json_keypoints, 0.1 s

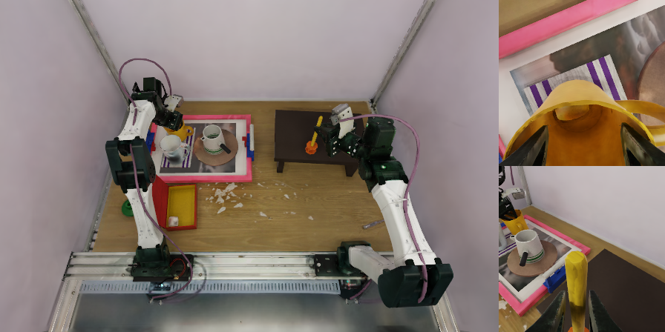R 330 -193 323, 75 59 -30, 62 -78 0, 10. L 520 309 111, 38 -18 -91, -36 -93 3, 43. Camera -173 16 950, 51 0 -86, 0 -100 0
{"right": {"points": [240.9, -264.5, 358.8, 321.2, -181.6, 322.8, 339.7, -204.7, 323.0]}, "left": {"points": [474.0, 330.4, 220.1, 508.5, 279.6, 112.2, 531.3, 338.3, 110.3]}}

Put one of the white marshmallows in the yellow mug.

{"right": {"points": [240.8, -264.6, 358.9, 324.2, -185.5, 322.9, 336.7, -201.1, 323.0]}, "left": {"points": [467.2, 336.0, 249.3, 506.9, 285.8, 142.9, 530.1, 345.2, 142.6]}}
